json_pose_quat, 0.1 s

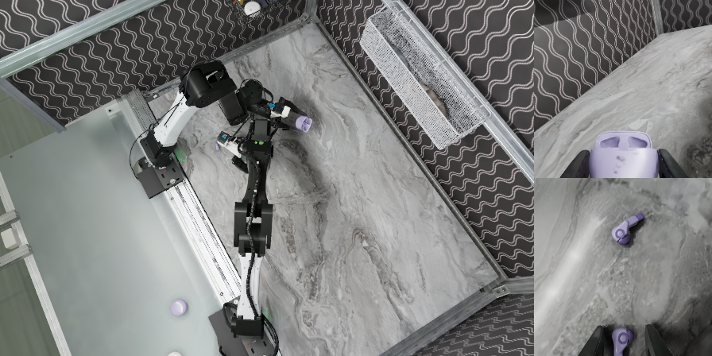R 227 189 15, -27 44 -85, 86 51 -1, 30. L 456 174 79, 62 -78 -6, -76 -58 -28, 49. Camera 84 -261 1238, 15 26 -95, 87 -50 0
{"right": {"position": [0.227, 0.189, 0.015], "rotation": [0.237, -0.479, -0.835, -0.130], "gripper": 0.030}, "left": {"position": [0.456, 0.174, 0.079], "rotation": [0.208, 0.603, -0.408, 0.653], "gripper": 0.049}}

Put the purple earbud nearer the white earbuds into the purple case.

{"right": {"rotation": [0.237, -0.480, -0.835, -0.130], "gripper": 0.020}, "left": {"gripper": 0.006}}
